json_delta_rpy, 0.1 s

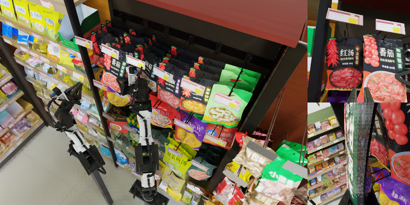R 307 132 1458, 23 97 1, 92 -22 -33, 19. L 165 275 1466, 86 -8 51, -14 -99 8, 10. Camera -302 -446 2273, 54 33 -77, 52 -85 0

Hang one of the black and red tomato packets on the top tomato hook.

{"right": {"position": {"x": 7.0, "y": -1.3, "z": 0.0}, "rotation": {"roll": -0.6, "pitch": -0.4, "yaw": -0.3}, "grip": 0.00}}
